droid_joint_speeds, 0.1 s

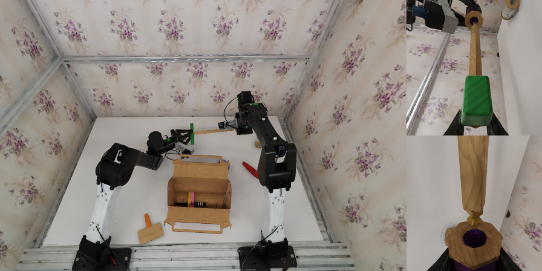R joints 7 124 115 -54 5 -89, 524 -255 153, 46 -5 -89, 89 9 45, 42. L joints -22 138 76 65 38 83, 512 -10 126, 51 -86 5, -4 -9 -100, 26. Camera -141 -57 885, 65 -1 -76, -1 -100 1

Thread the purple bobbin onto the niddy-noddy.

[0.00, 0.00, 0.00, 0.00, 0.00, 0.00, 1.00, 0.00, 0.00, 0.00, 0.00, 0.00, 0.00, 1.00]
